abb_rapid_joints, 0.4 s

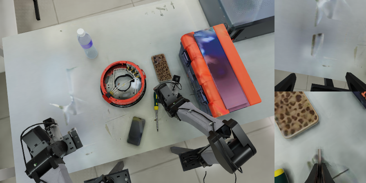R joints 21 95 46 -18 23 48, 332 -165 14, 46 -23 -86, -51 -86 -4, 8. L joints 26 70 64 -70 5 14, 219 326 161, 24 4 -97, 20 -98 1, 89. Camera 153 49 949, 24 -7 -97, -26 -97 0
T_ROB_R: MoveAbsJ [21.2,94.9,45.5,-17.8,22.8,47.7], vmax, fine, tool0;
T_ROB_R: g_MoveTo 8.2;
T_ROB_L: MoveAbsJ [25.9,70.3,64.4,-70.1,4.5,13.9], vmax, fine, tool0;
T_ROB_L: g_MoveTo 89.0;

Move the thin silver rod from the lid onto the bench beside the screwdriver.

T_ROB_R: MoveAbsJ [21.2,94.9,44.9,-16.0,24.5,46.9], vmax, fine, tool0;
T_ROB_R: g_MoveTo 0.0;
T_ROB_L: MoveAbsJ [25.9,70.2,64.7,-70.1,4.5,13.9], vmax, fine, tool0;
T_ROB_L: g_MoveTo 90.2;
